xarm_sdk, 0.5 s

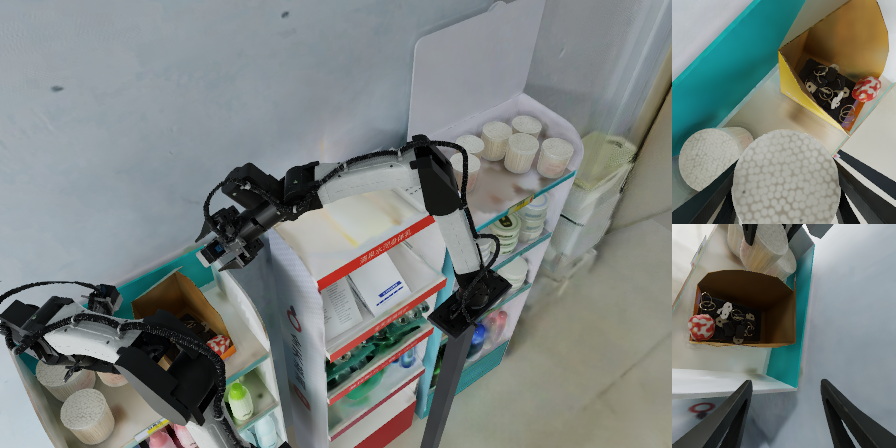R 360 110 210, 45 61 -65, 78 8 61, 69. L 349 360 139, 29 -39 -87, -81 -58 -1, 76. Camera -357 443 1097, 50 -47 -73, -69 -73 0
right.set_servo_cartesian([360.3, 109.9, 210.2, 136.7, -26.2, 118.3])
right.set_gripper_position(627)
left.set_servo_cartesian([349.4, 359.9, 139.4, -179.4, -29.3, -54.5])
left.set_gripper_position(690)

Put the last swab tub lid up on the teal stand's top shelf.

right.set_servo_cartesian([373.1, 152.5, 213.0, 131.8, -26.9, 124.3])
right.set_gripper_position(630)
left.set_servo_cartesian([350.0, 355.9, 98.8, -179.0, -32.4, -55.8])
left.set_gripper_position(544)
